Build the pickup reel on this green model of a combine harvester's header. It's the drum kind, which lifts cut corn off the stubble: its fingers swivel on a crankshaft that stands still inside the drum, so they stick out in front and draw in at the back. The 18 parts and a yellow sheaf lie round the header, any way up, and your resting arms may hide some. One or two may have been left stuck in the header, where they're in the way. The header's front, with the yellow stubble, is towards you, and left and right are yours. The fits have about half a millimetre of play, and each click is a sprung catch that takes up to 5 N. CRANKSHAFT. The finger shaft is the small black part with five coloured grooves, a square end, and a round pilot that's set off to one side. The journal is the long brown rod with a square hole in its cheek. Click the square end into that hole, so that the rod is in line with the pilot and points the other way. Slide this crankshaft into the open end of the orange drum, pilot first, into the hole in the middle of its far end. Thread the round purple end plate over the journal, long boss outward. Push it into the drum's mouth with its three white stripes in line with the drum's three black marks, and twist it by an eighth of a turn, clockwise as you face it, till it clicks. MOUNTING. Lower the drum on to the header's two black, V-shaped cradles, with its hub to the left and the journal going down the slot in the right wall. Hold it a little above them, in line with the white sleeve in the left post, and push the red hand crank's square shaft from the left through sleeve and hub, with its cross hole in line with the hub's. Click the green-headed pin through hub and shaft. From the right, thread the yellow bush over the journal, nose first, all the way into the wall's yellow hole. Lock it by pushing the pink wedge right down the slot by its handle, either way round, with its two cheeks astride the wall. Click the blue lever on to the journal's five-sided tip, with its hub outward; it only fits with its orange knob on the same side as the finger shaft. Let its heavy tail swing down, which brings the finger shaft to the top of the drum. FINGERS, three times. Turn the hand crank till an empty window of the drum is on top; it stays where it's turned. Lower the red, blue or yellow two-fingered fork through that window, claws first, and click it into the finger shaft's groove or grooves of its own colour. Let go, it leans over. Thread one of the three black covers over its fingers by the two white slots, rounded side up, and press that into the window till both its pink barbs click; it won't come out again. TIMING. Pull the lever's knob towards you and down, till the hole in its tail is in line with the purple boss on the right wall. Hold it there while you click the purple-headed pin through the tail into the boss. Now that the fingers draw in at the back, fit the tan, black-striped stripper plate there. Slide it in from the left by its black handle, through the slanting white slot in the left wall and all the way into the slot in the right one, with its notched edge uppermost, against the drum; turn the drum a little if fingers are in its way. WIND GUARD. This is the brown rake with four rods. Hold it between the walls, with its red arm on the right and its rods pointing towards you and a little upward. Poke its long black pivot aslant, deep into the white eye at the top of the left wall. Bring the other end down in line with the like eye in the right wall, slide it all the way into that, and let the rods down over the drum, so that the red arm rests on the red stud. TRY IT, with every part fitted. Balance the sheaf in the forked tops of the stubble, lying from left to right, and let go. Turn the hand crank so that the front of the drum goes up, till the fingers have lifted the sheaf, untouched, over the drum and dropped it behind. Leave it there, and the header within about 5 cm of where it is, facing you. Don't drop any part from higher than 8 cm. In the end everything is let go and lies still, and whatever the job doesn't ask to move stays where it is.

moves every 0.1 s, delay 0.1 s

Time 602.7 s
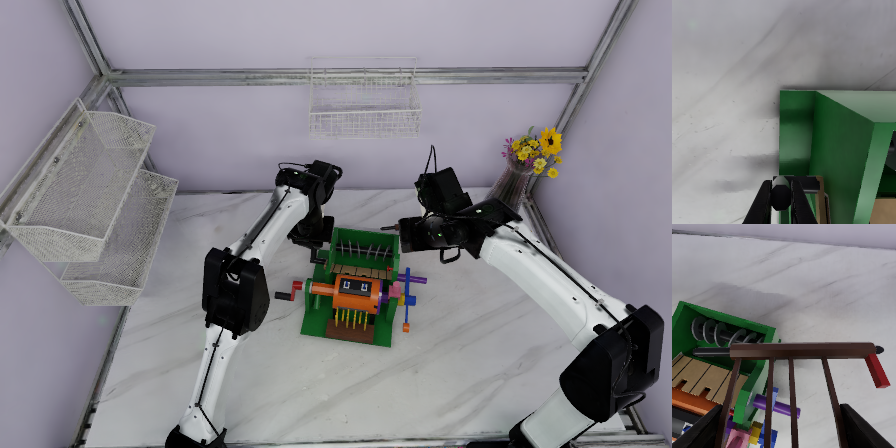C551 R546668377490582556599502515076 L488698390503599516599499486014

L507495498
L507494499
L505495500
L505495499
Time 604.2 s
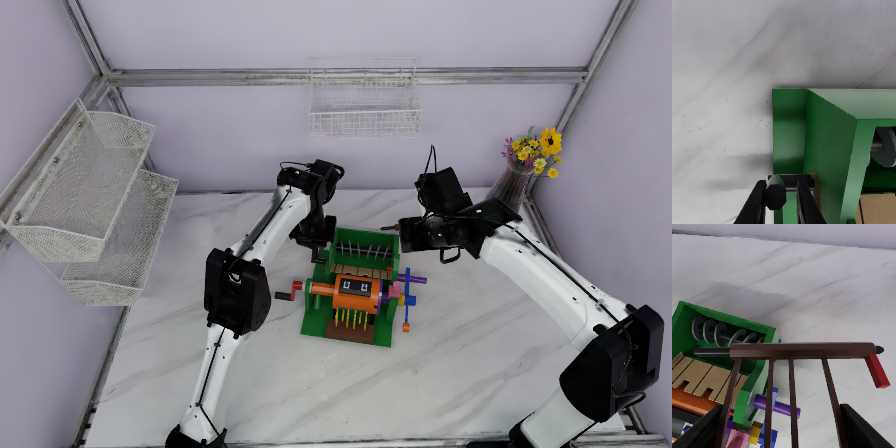C551 R546668377490582556599502515076 L490697390506599515599496484032

L492501500500499503500
L492500500501499503500
L491499499501499503500
R494500498499502499490 L490494494504499503500
R487499496498505498490 L489489490507499502500
R476498493498510495490 L488482485511499502500
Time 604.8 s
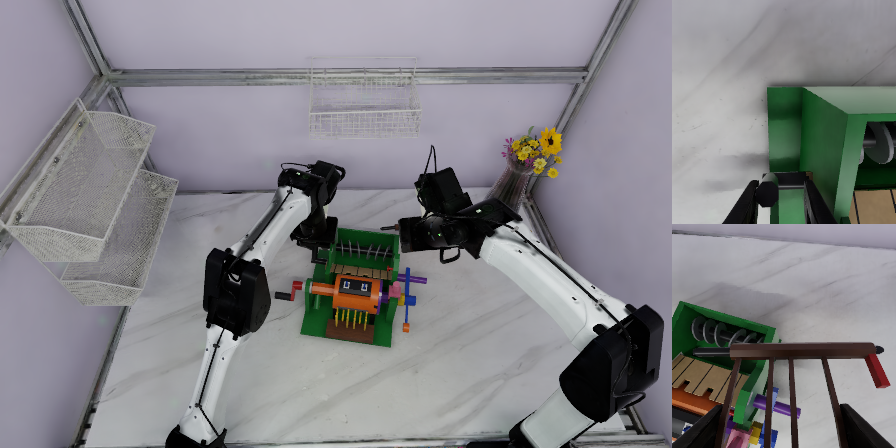C551 R544668377490582556599502514076 L490698387506599514599496484032

R468498489497514493490 L488473488516498501500
R468498483499517492490 L483471494514492497500
R472499480500519490490 L475472502512486494500
R487500482501518490490 L474478506508486495500
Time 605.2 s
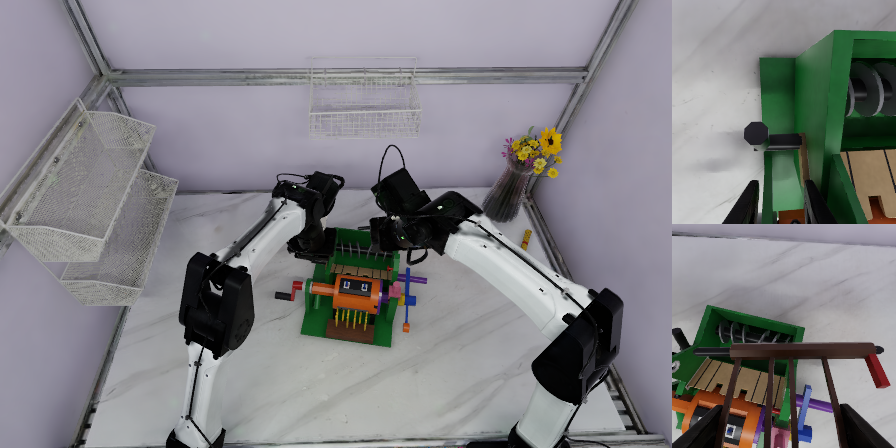C551 R530666375497583556600498508076 L491694379511598518599492485033

R488500482504518490490 L466485507504483496505
R488501480506517489490 L462487507502480496505
R490500483506515490490 L460488506502481497500
R492511485506512491490 L457485503501479496500
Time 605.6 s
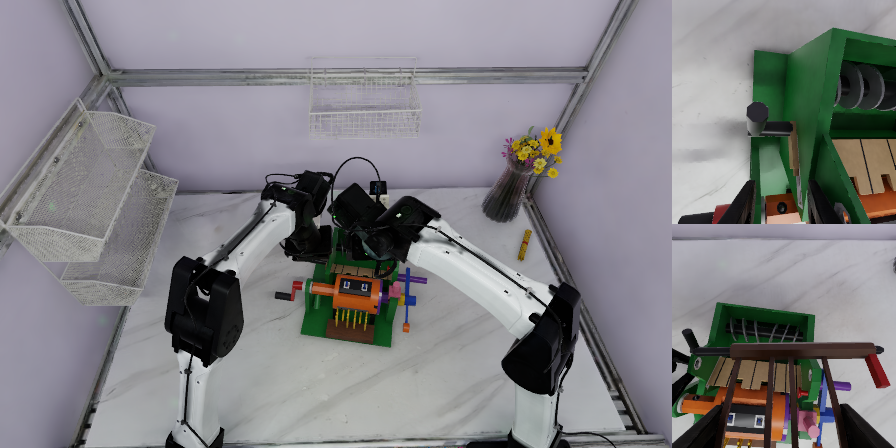C551 R519666368510580559600492495076 L490692377521596517598479498037

R500522490506511492490 L456483502500477495500
R506528494505509493490 L454484500498475494500
R508532498503506494490 L453486498497474494500
R504527500503504496490 L454489496496473493500
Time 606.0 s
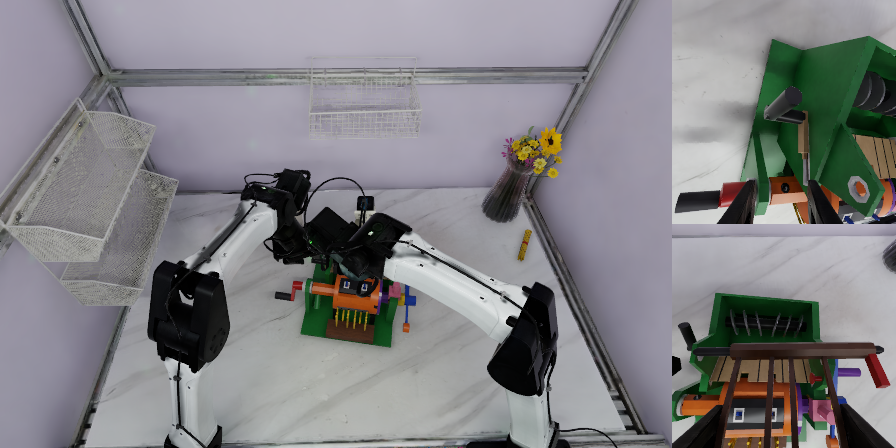C551 R518674365518578560598487488076 L484689375530594515593467517037

R501520501504503498490 L456491494496473493500
R496510502504502498490 L458493494496474493500
R494506502503502498490 L459494495496474493500
R496504501503501497490 L460497495495474493500
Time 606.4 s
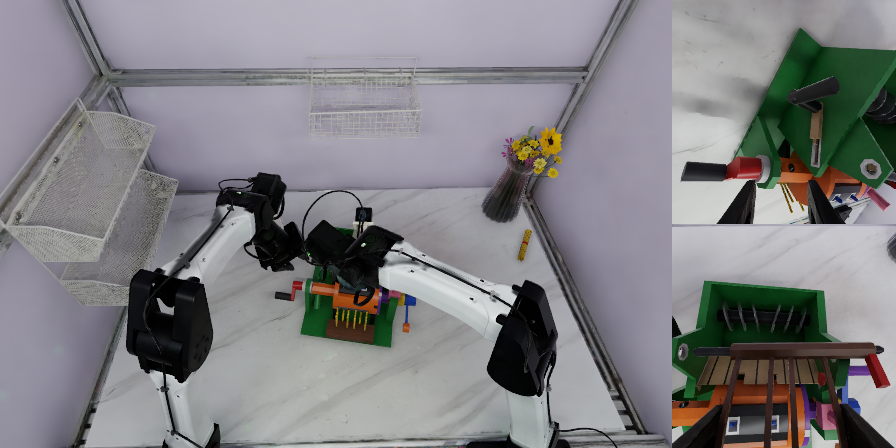C551 R517679365518577561598488487076 L479688371541590513582458539037

R499502501502501497490 L461499494495474492500
R502500501502502497490 L462503492494474492500
R503499501502502496490 L463505491494475492500
R503499501502502496490 L464507491494475492500
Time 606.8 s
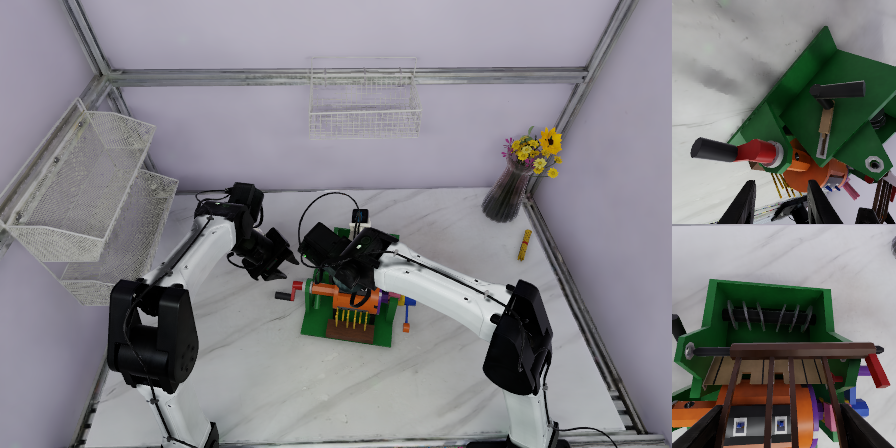C551 R516679366517577561598488487076 L474689367550586513567453557037

R504499500502501496490 L465508491494475492500
R505500499501501496490 L466509490494475492500
R504500498501501497490 L467509489494476492500
R503501498 L468509489494477493500
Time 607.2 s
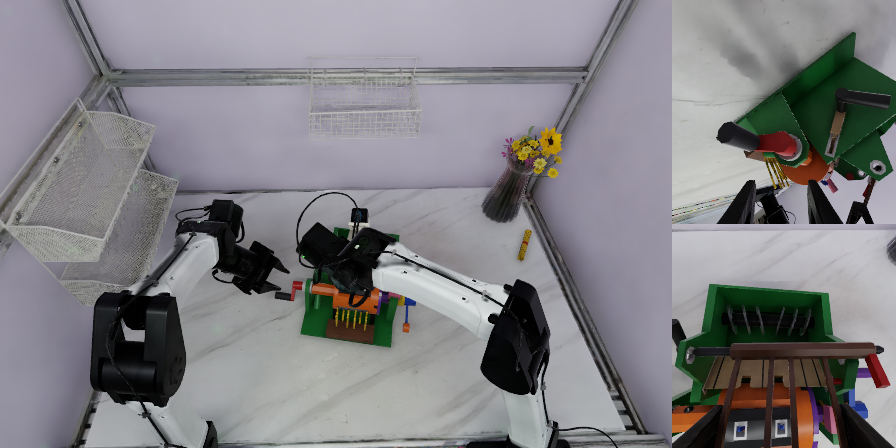C551 R516679366519576562598487485076 L470692362560579514546451574037

R502502499 L470509490495479494500
R501502499 L473508493496482496500
R501502500 L477508495497484498500
R501502500 L479509497498486500500
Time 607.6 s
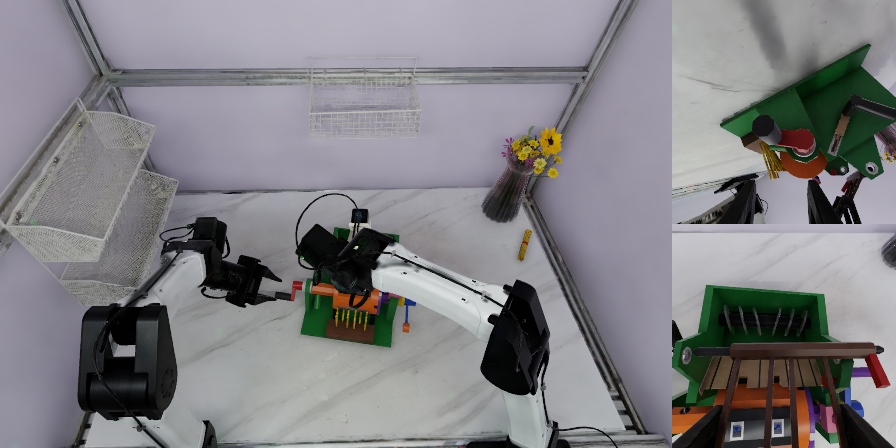C551 R517678366521575563598486485076 L467694358568572517527454584037

R501502500 L479510497498487501500
R501502500 L478509499499489503500
R501502500 L479509501500491506500
R501502500 L482509503501492507500
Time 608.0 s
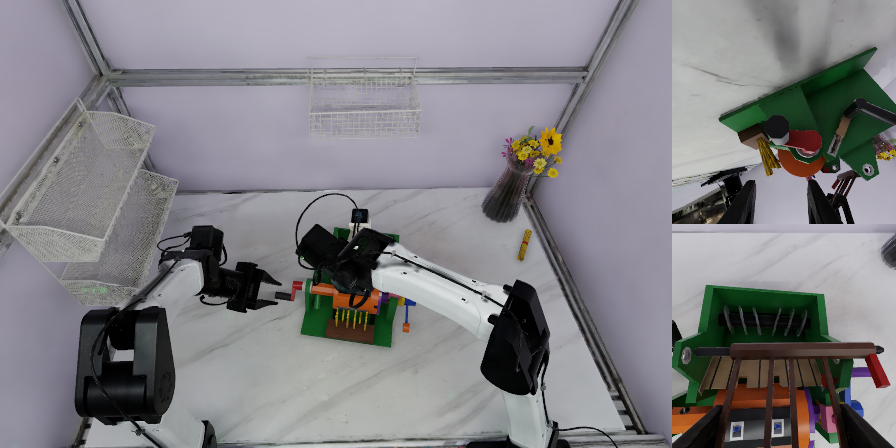C551 R517678366521575563598486485076 L468695356571567519519455588037

R501502500 L483512503501493508500
L482512502501493508500
L482511501501493508500
L481510500501494508500
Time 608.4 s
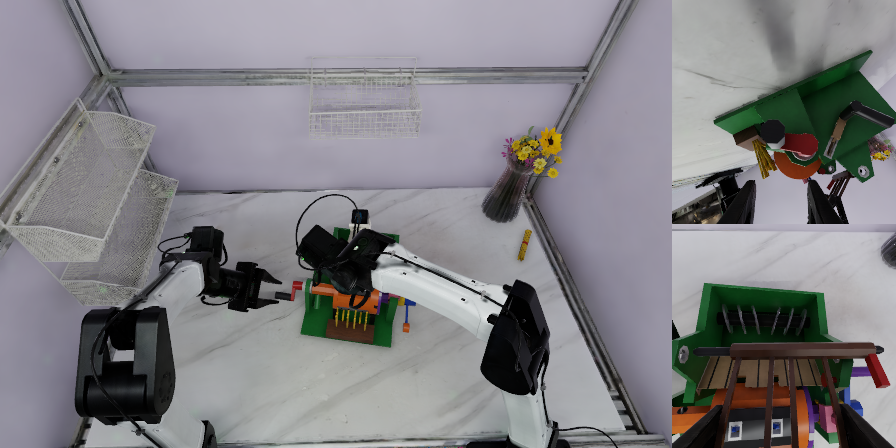C551 R517679366521575563598485485076 L468696357571567521517455588037

L480509500501494509500
L480508500501494509500
L480508500501494509500
L481508500500495509500
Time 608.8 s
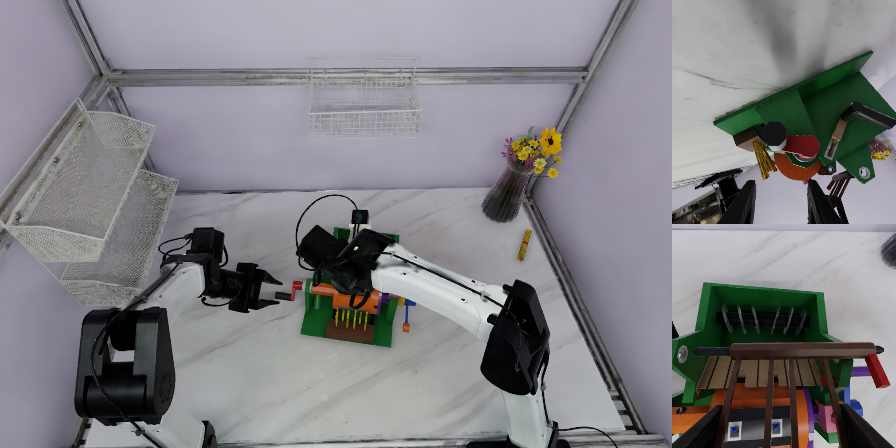C551 R517679366521575563598485485076 L468697357571567521517455588037

L483507502500495508500
L487506502500496507500
L492505501500498505500
L496503500
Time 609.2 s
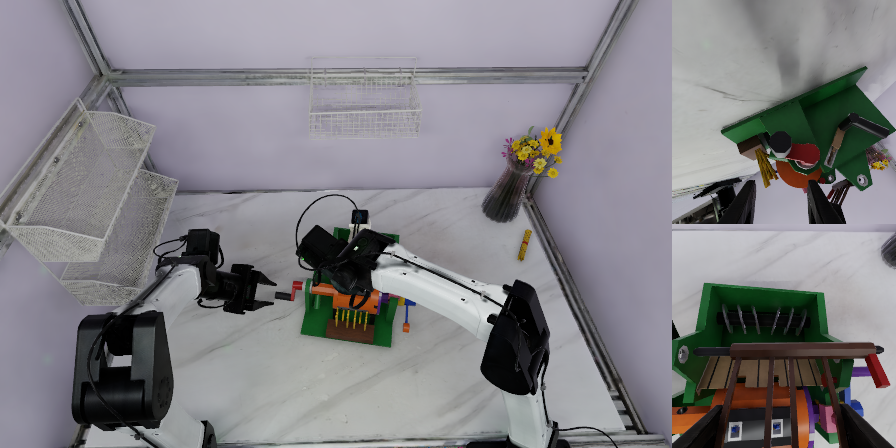C551 R517679366521575563598485485076 L464698357566571524516455588037

L498502500
hold
hold
hold
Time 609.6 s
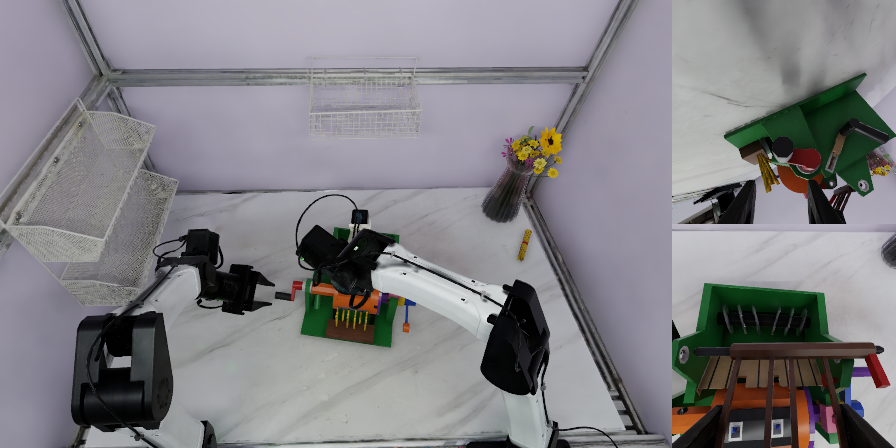C551 R517679366521575563598485485076 L463698357565572525516455588037

hold
R496500499499499500490
R494501498
R493501498498499500490
R492500498
R492498499
R492497498
R492497498
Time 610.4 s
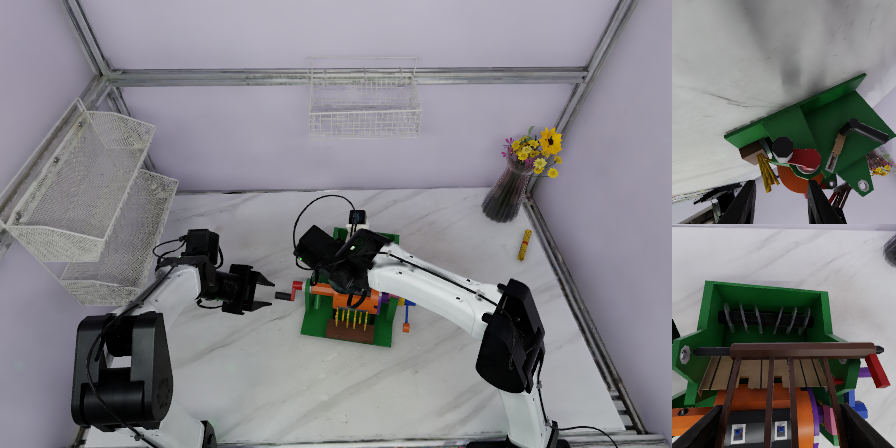C551 R516680366521575562598485485076 L463698357565572525516455588037

R492498498
R492498498
R494497498
R495497498
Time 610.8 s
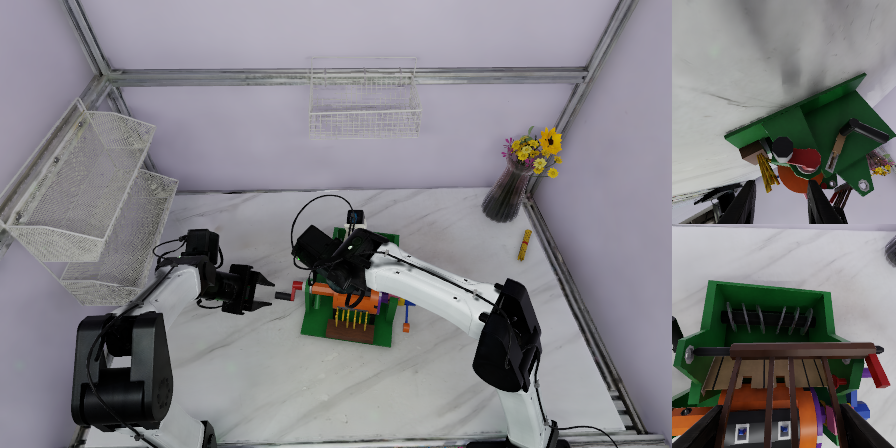C551 R515680366521576562598484486076 L463698357565572525516455588037

R495496498
R495496498
R495497498
R496499499
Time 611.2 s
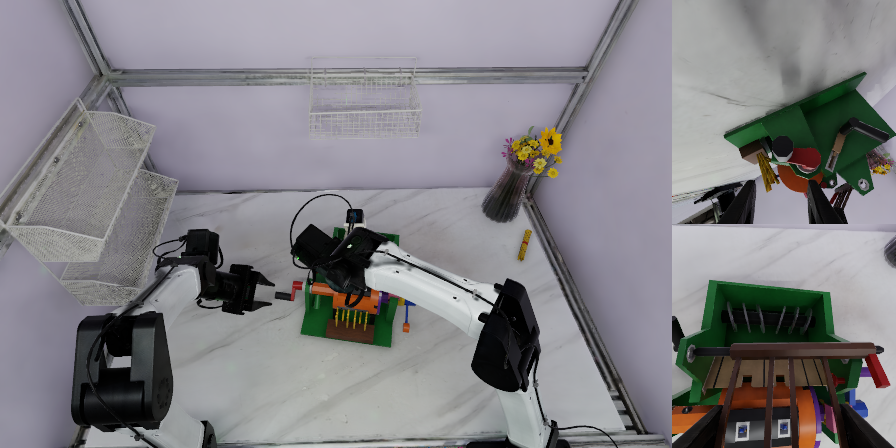C551 R515679366521576562598484486076 L464698357565572525516455588037

R497501500
hold
hold
R498501500
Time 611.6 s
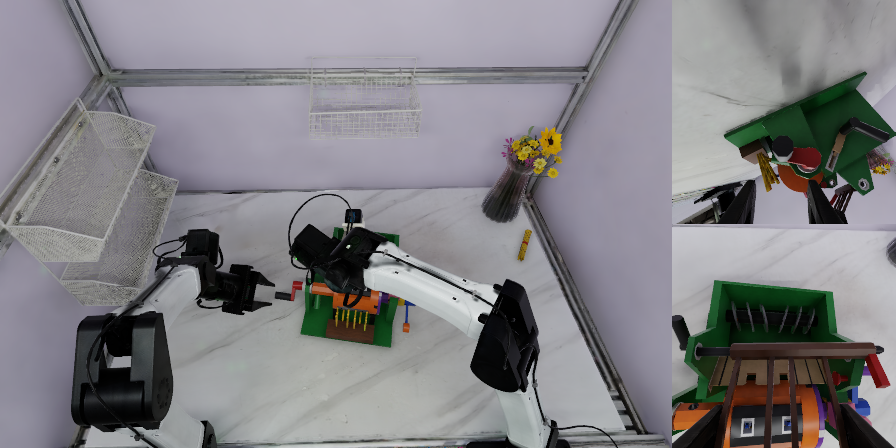C551 R514679366521576562598485486076 L464698357565572525516455588037

R496501500
R494502500
R493502500
R493502500
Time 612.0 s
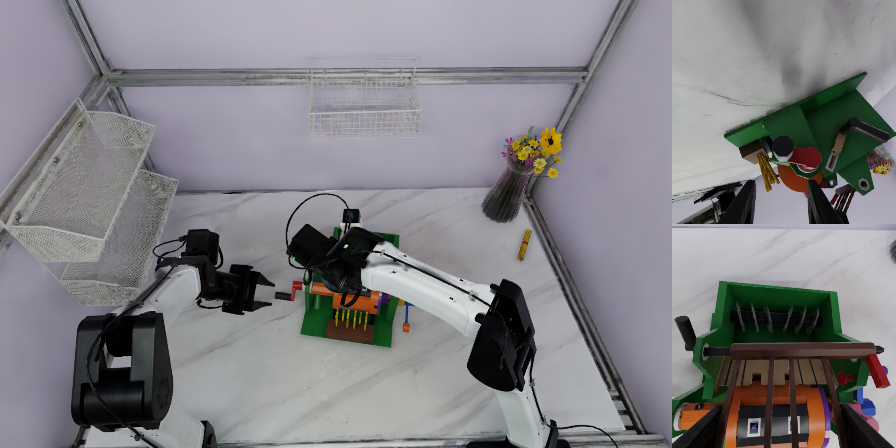C551 R512680366519576562598486486076 L464698357565572525516455588037

R494502500
R494501500
R495501500
R496501500
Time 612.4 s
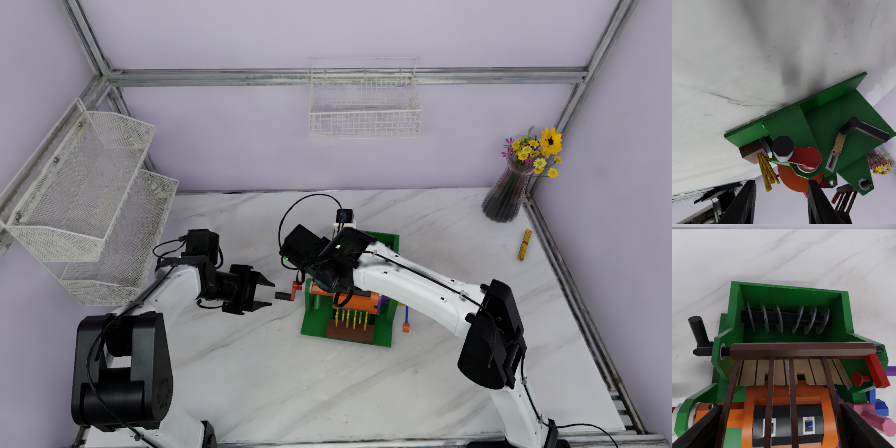C551 R509680367519576562598487486076 L464698357565572525516455588037

R497501500500501499490
R500501499500501501490
R501502499501500502490
R502503499501500503490
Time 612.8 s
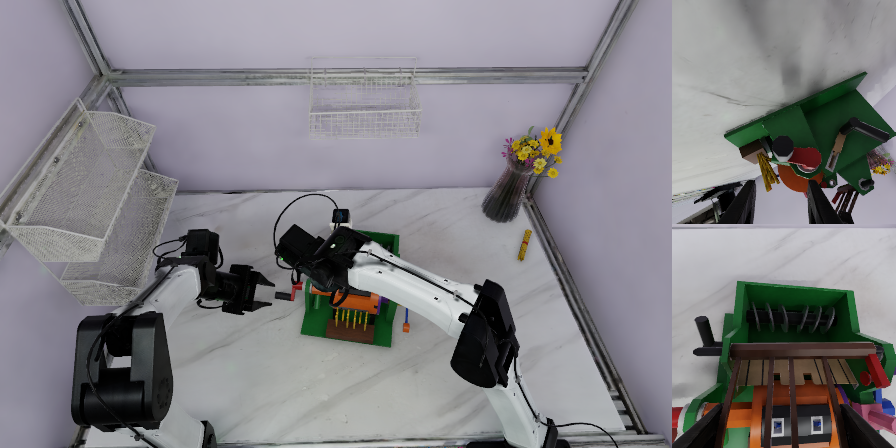C551 R507680367519576562598487486076 L464698357565572525516455588037

R503504499501500505490
R503504499500500507490
R503504499500499508490
R503504499500499508490
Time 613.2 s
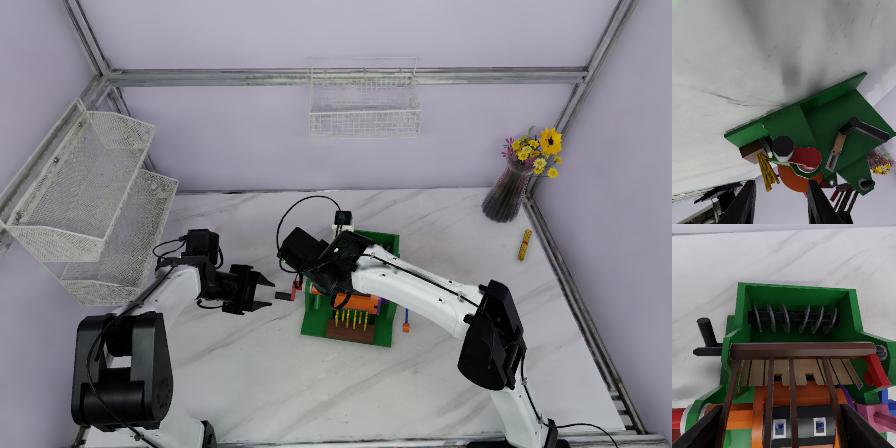C551 R507681367516575564599492485076 L464698357565572525516455588037

R503503498499499508490
R503503498498499507490
R503503498498499506490
R504502497498498505490
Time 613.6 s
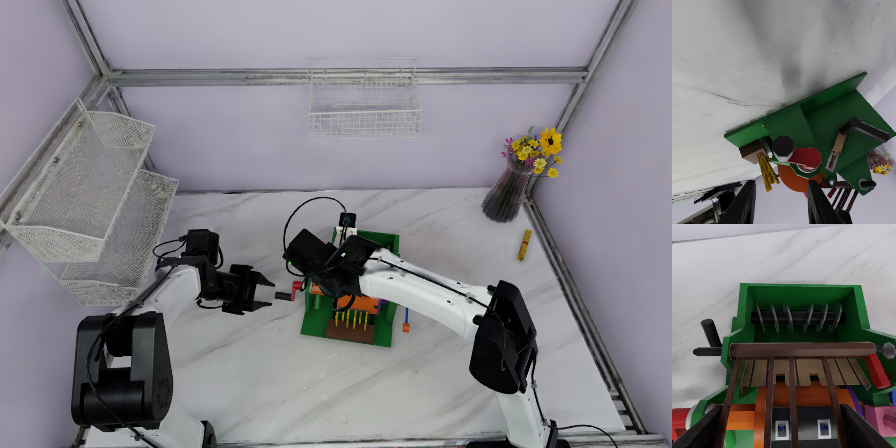C551 R507682367512575565599498485076 L464698357565572525516455588037

R504502497498498504490
R504501497498499503490
R504501497497499502490
R504501497497499501490
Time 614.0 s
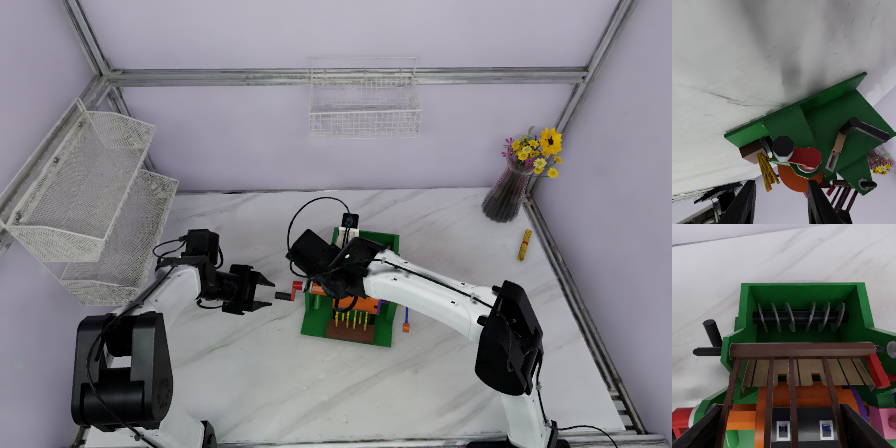C551 R507682367510575565599500485076 L464698357565572525516455588037

R504501497497498501490
R504501497497498501490
R504501497
R503500497
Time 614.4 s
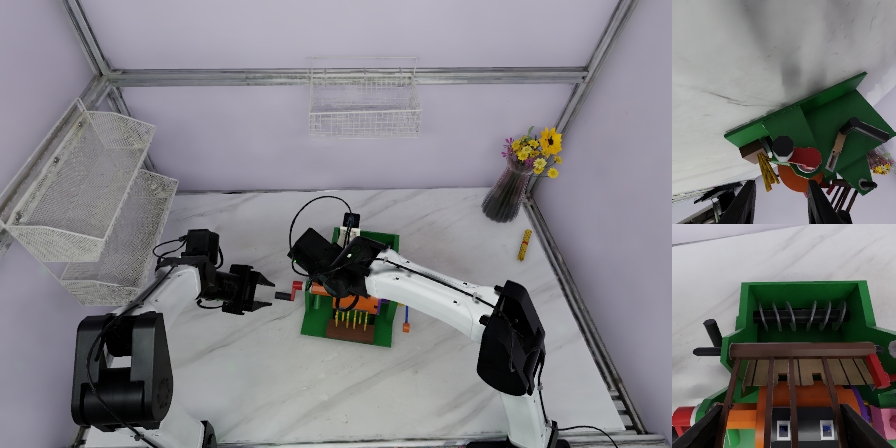C551 R507682367508576564599503485076 L464698357565572525516455588037

R503500497
R503500498
R503500499
R503500499
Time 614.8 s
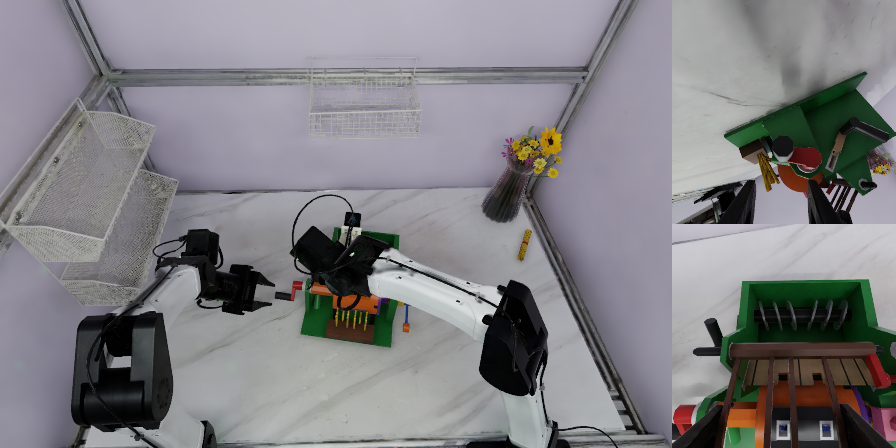C551 R507682367507577564599503486076 L464698357565572525516455588037

R503500499
R503500499
R503500499
R502500499
R502500499
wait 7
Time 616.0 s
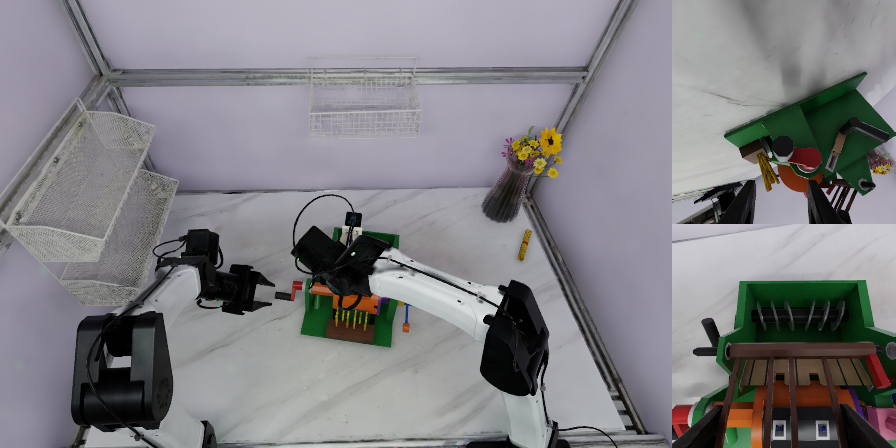C551 R508682367508577564599502486076 L464698357565572524516455588037

hold
R500500499501501500490
R501499497
R503499499
R504499500
R503499500
R503499501
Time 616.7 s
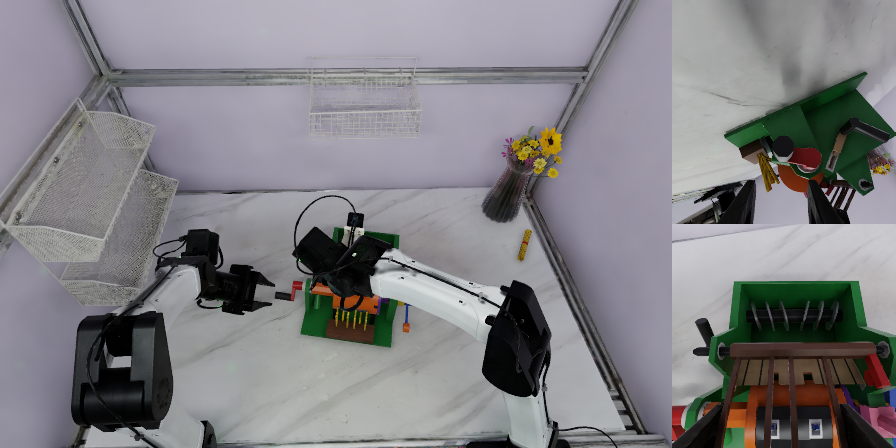C551 R510682366510576564599500485076 L464698357565572524516455588037

R502499501
R502500501
R502499501
R503499501
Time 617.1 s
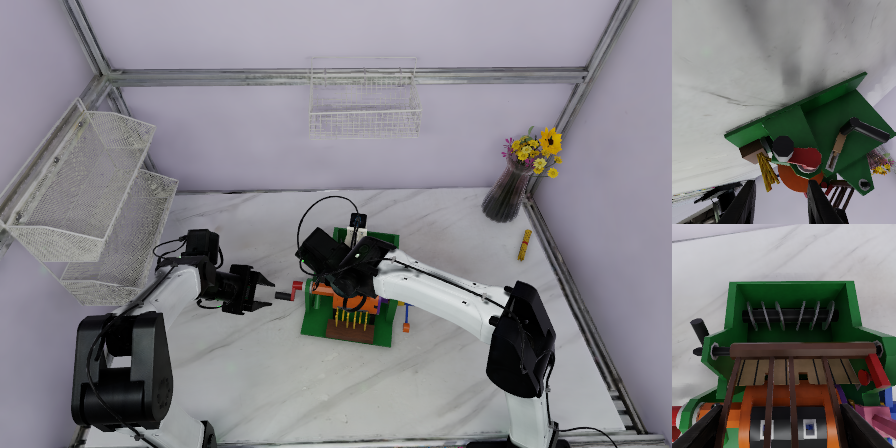C551 R511682366509576564599501485076 L464698357565572524516455588037

R503499500
R503499500
hold
R500500500
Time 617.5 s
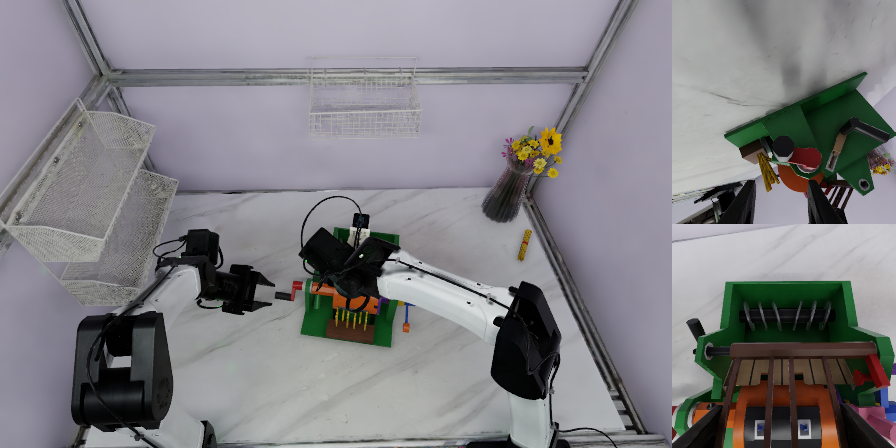C551 R512682366509576564599501485076 L464698357565572524516455588037

hold
hold
hold
hold
R500501500502500500490
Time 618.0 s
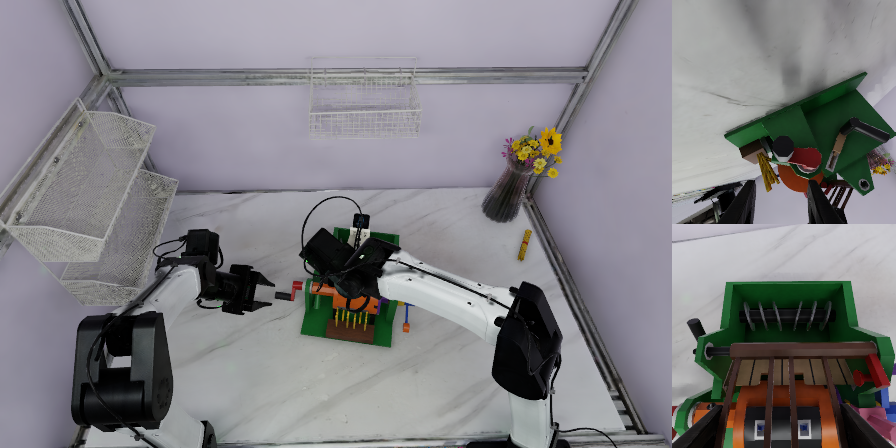C551 R512682366509576564599501485076 L464698357565572524516455588037

R500501500504500499490
R500503499509500498490
R500505499512500498490
R500506499515500498490
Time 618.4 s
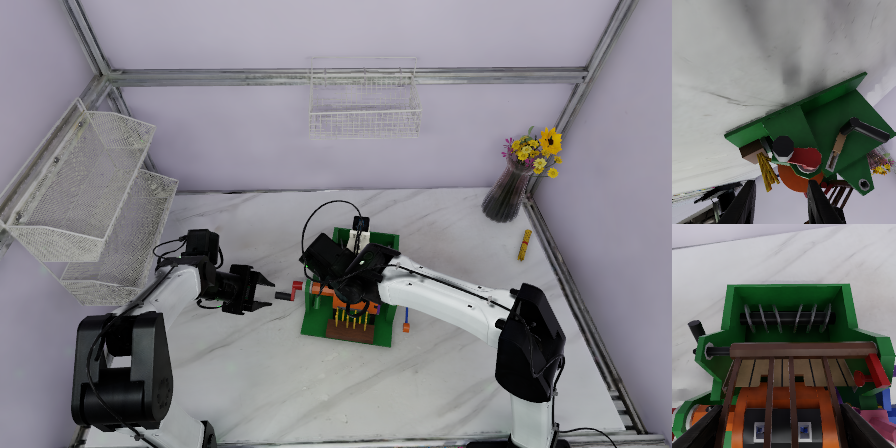C551 R512683366509571570599501485076 L464698357565572524516455588037

R500506500516500497490
R499505500515501498490
R499505501514501498490
R499504501511501498490
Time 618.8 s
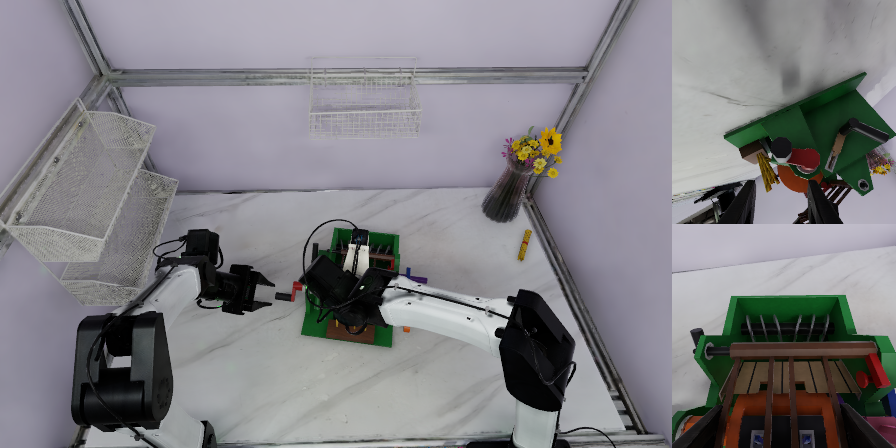C551 R512684365510560579599501486076 L464698357565572524516455588037

R499502501508501498490
R500501501505500499490
R500501501503500499490
R500500501503500500514
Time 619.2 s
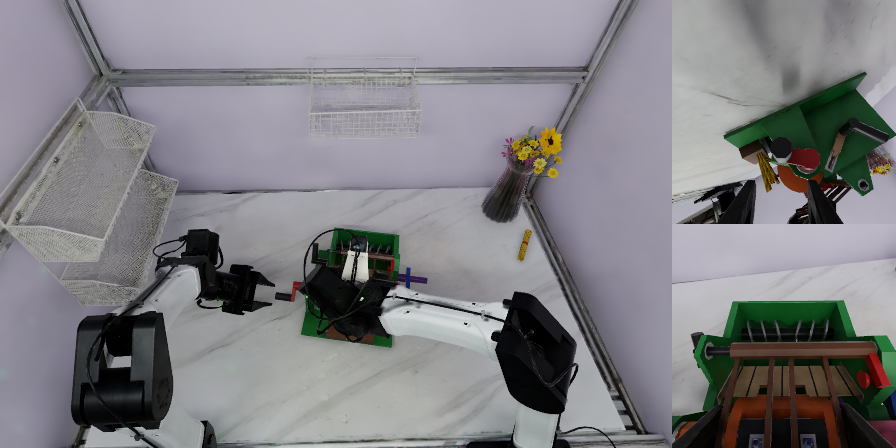C551 R512685365511554583599501486076 L464698357565572524516455588037

R500500501501501500514
R499500501501501500513
R495494504503501502500
R495493504503501503500
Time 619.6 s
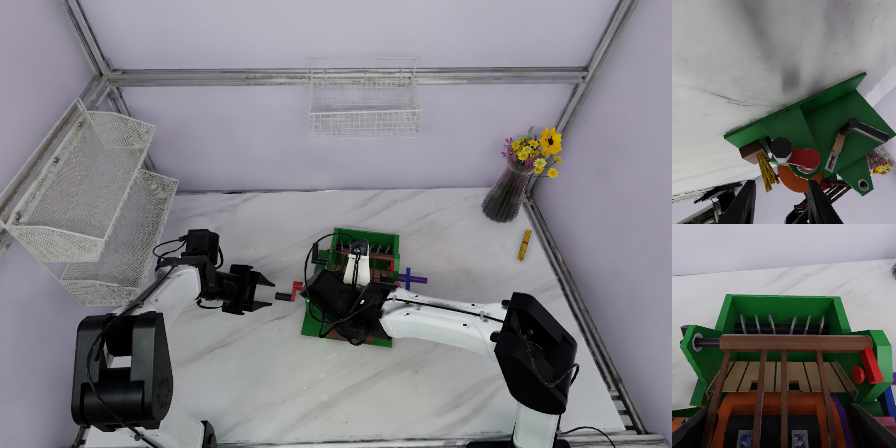C551 R514687364512555583599498487088 L464698357565572524516455588037

R495494504503501503500
R495494504503501503500
R495494504503501502500
R496494504503501502500
R497496503
R498500502
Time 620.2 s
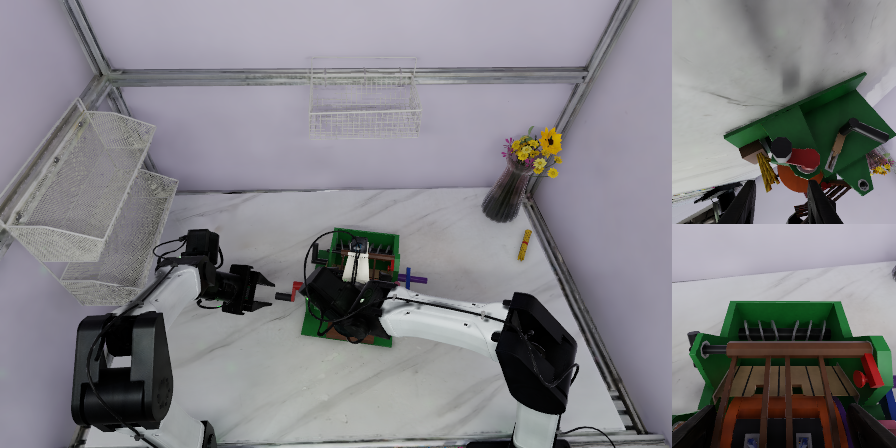C551 R513685365512553584599500486088 L464698357565572524516455588037

R499502501
R499503500
R499503500
R499503499
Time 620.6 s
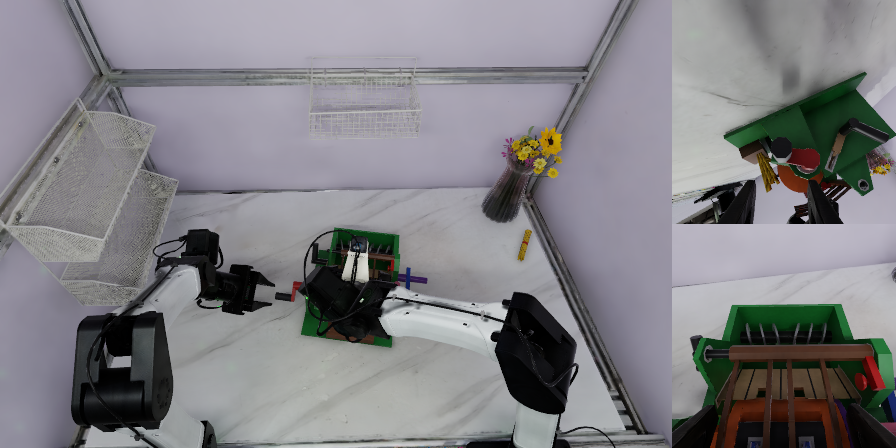C551 R513685366512553584599500486088 L464698357565572524516455588037

R500501499
R500500499
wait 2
R500494497
R499488494
R499477489
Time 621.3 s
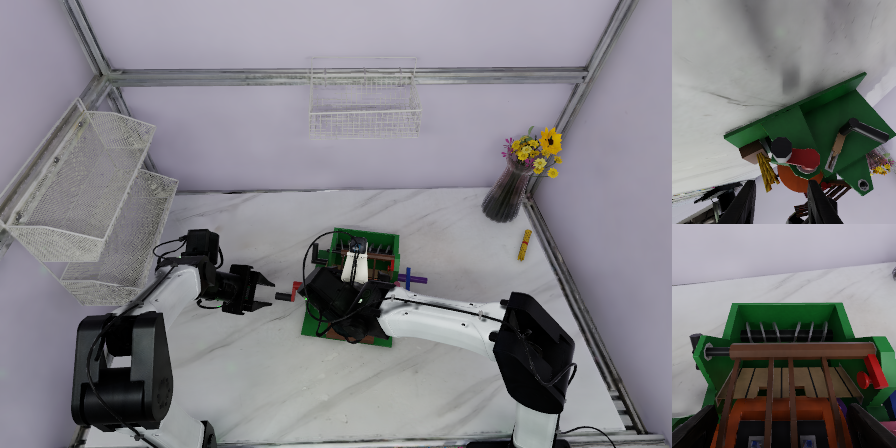C551 R512685365512553584599500486088 L464698357565572524516455588037

R501469485
R517471493497502498500
R535475503494505497500
R542480508494505497500
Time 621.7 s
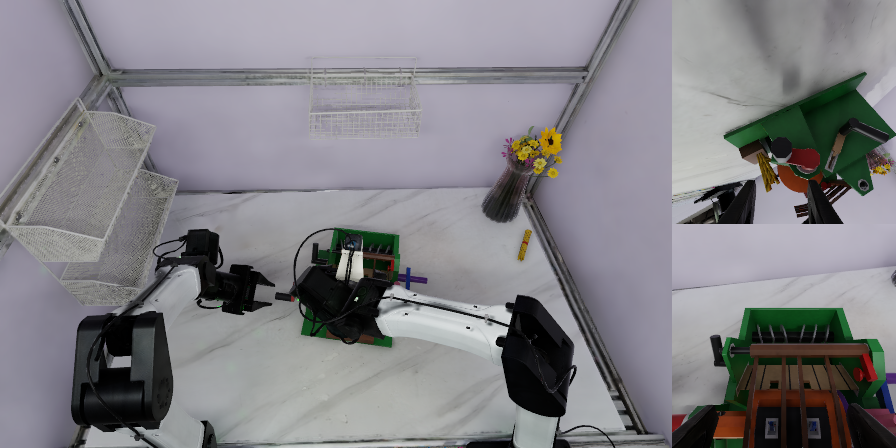C551 R511679363512553584599500486088 L464698357565572524516455588037

R546486512492506498460
R546491512491505499460
R546496512489503499465
R534497506491501499486
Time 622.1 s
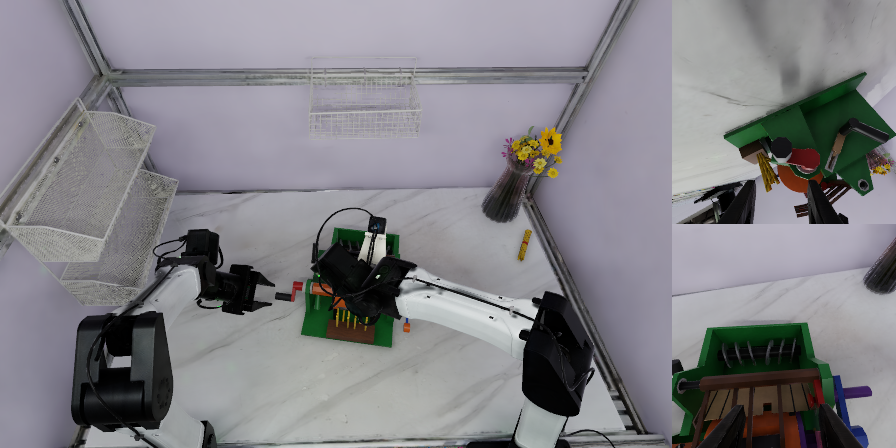C551 R525674369521557579597498476044 L464698357565572524516455588037

R535499503490501499492
R538502502489501499500
R544504503488501499500
R537503501490501500500
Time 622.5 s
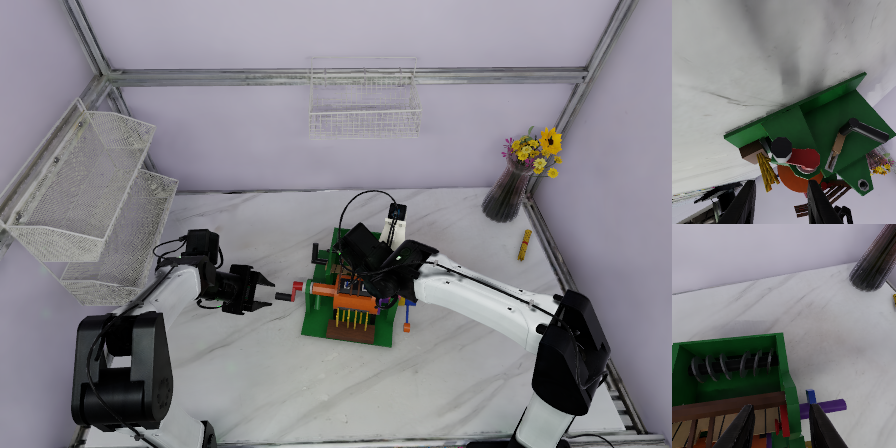C551 R534673372524561575596496473036 L464698357565572524516455588037

R537504499490501500500
R537506499489500500500
R544509499488501501500
R536507498490501501500
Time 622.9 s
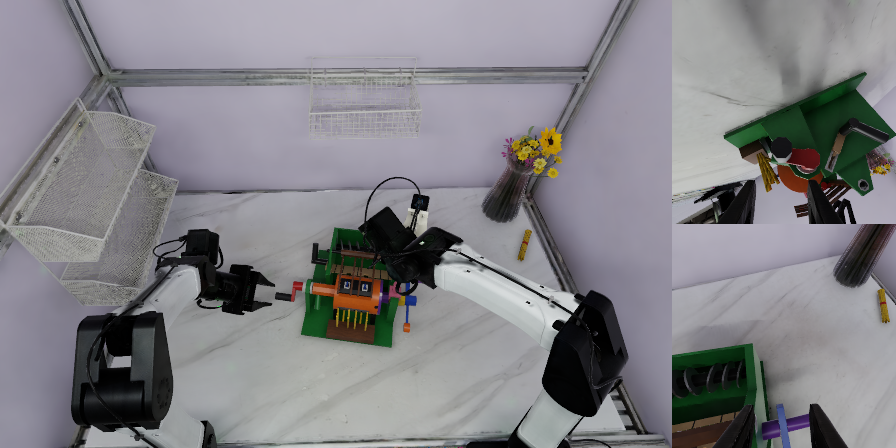C551 R547674376528567569594494467036 L464698357565572524516455588037

R534508498490500501500
R533511499490499502500
R540514501489500503500
R533510500491500503500
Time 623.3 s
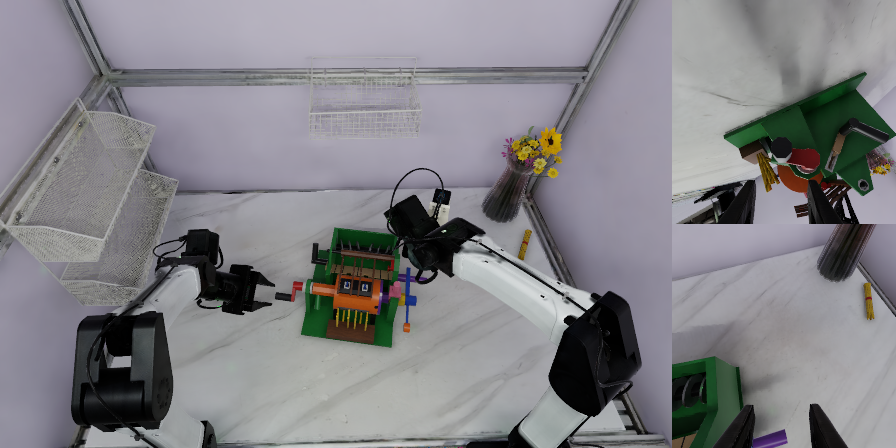C551 R559676379531572562593492463036 L464698357565572524516455588037

R528510502493499504500
R527513505493498504500
R532517508493499505500
R526513506495499504500
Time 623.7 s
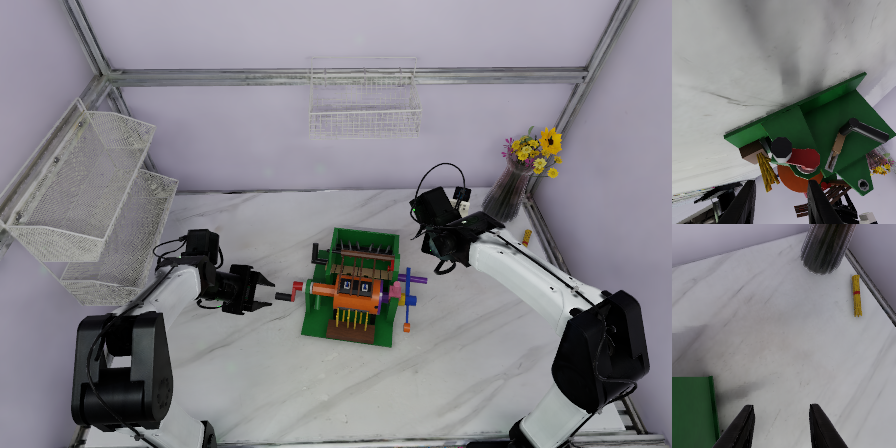C551 R570679382532576557591492460036 L464698357565572524516455588037

R523517508495499504500
R522522510495498504500
R528527514494498505500
R524525510494498504500
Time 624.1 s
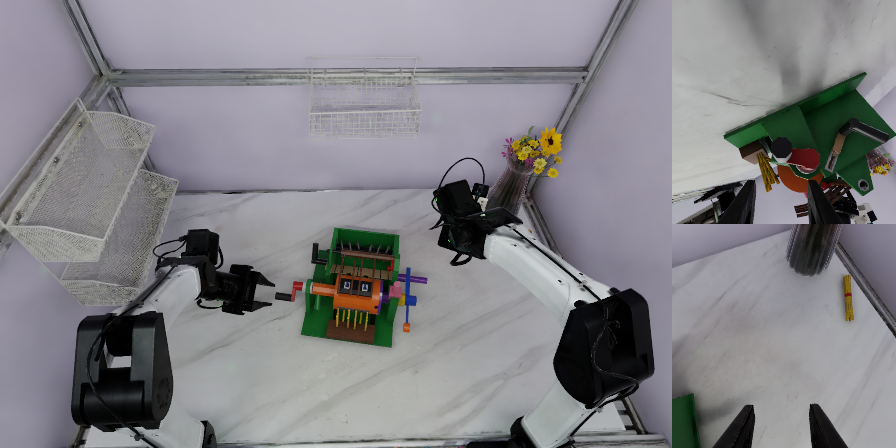C551 R578681385532578554590493457036 L464698357565572524516455588037

R522525509495498504500
R523525510496497505500
R528528512496498505500
R523525509496498504500
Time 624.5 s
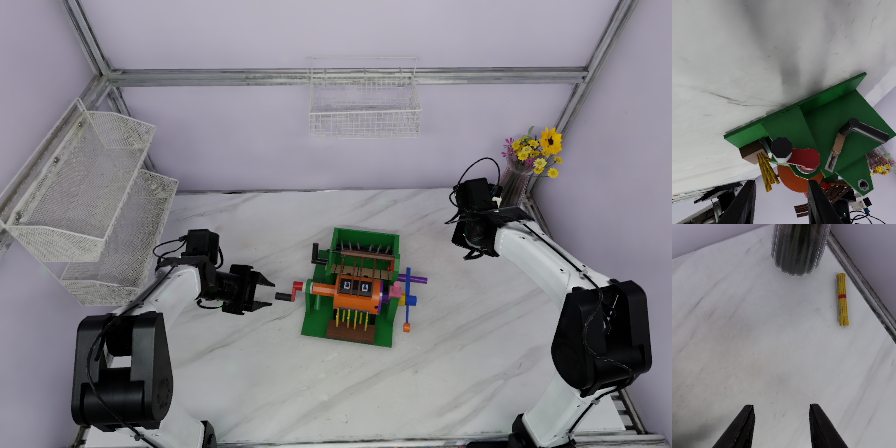C551 R587687389531580551589494455036 L464698357565572524516455588037

R523524508497497505500
R524523507497497505500
R530526509498497506500
R525523506497498504500
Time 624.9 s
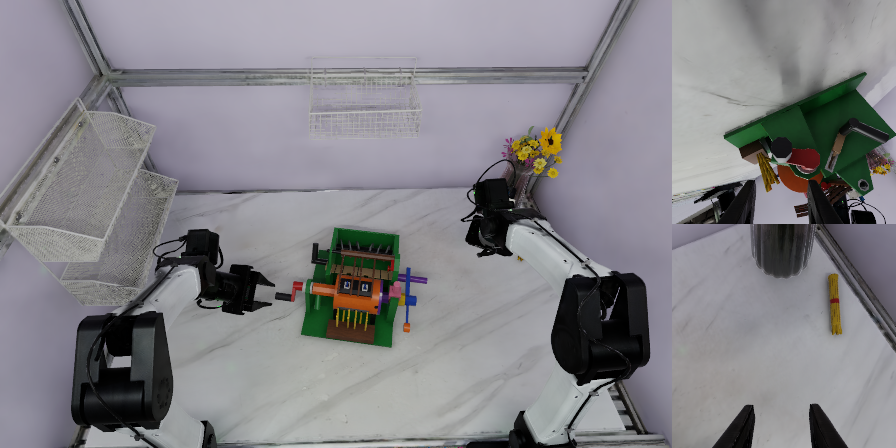C551 R597692392530582549588495453036 L464698357565572524516455588037

R524524504498497505500
R525523504499496505500
R530525505499497505500
R538527503499498505500
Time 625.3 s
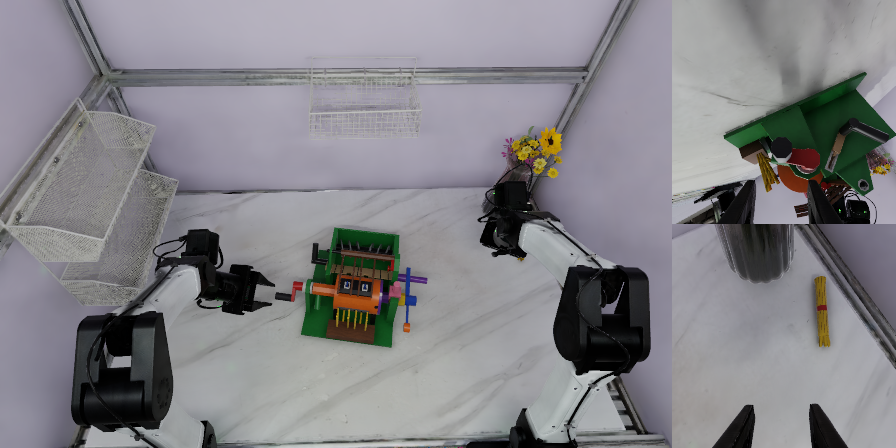C551 R609698395530583547587497451036 L464698357565572524516455588037

R535526502499497505500
R523521501500496505500
R517518501500495504500
R512517501500495504500
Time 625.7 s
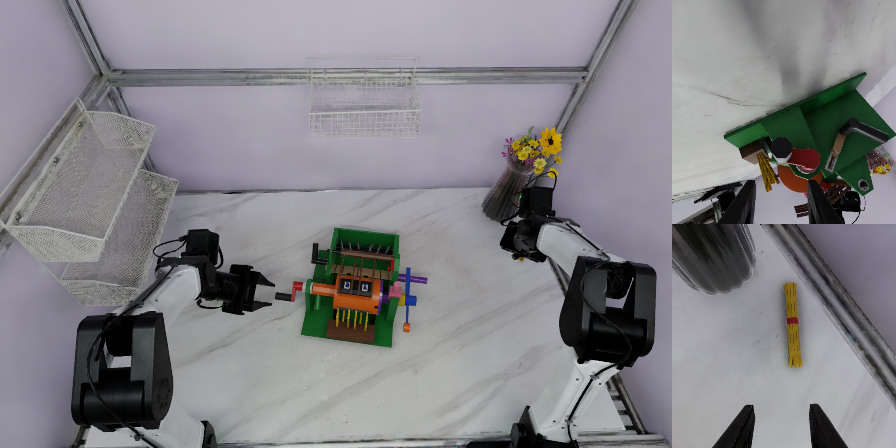C551 R620703395529584546586498449036 L464698357565572524516455588037

R511518501500495504500
R510518500500496504500
R507517501500497504500
R503517501500496503500
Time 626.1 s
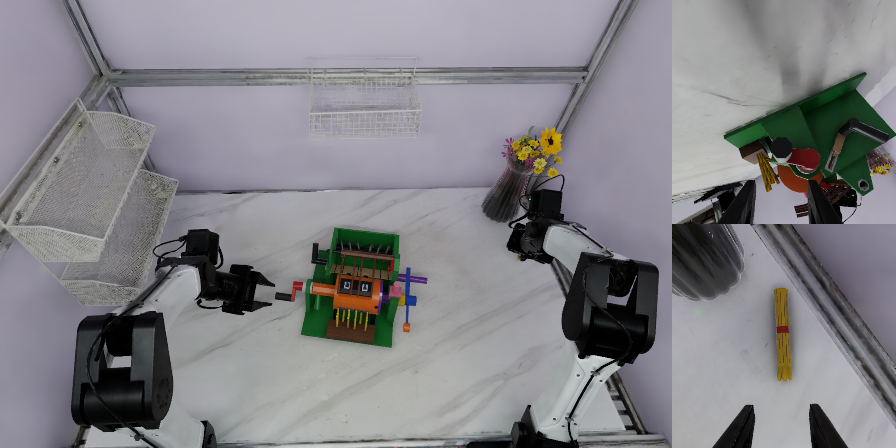C551 R624706396528584546586499449036 L464698357565572524516455588037

R501516501500496503500
R501515501500497503500
R501515501500497503500
R501516501499497503500
